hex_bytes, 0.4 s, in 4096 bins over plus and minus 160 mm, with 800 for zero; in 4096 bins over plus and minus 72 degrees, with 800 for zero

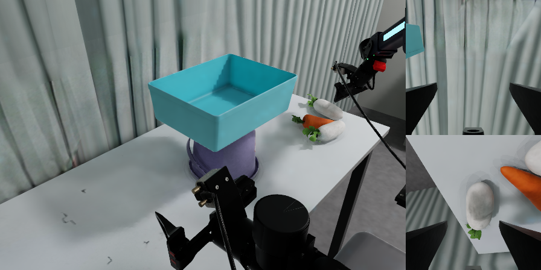R 508 559 1118, -26 90 36, -83 -1 -55, 75. L -33 387 406, -73 3 69, -68 6 -73, 96. Camera 648, 0 54 84, 100 1 0

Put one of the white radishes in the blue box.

6BF8938B67FF7FC7FD2307FC7FF7FF800800800000
